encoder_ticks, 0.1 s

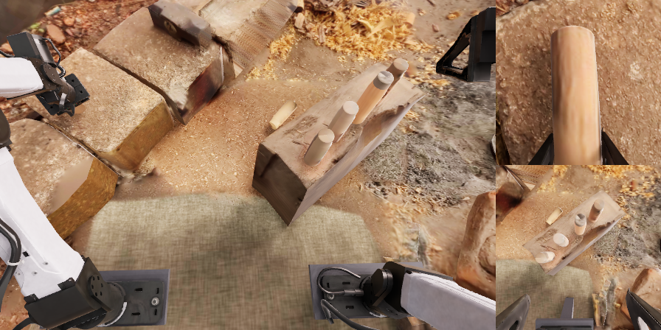R joints -14 77 100 -85 -6 -12, 271 -296 542, 48 -1 -88, 0 -100 1, 92. L joints 21 138 88 -12 -8 -14, 496 461 171, 41 31 -86, 59 -80 -1, 40. Camera 53 -4 784, 37 -2 -93, -3 -100 1
1894,2925,3181,1080,1983,1911,92,2282,3614,3051,1917,1956,1893,40

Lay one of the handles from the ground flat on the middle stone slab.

1894,2925,3181,1080,1983,1911,92,2289,3621,3055,1945,1965,1903,0
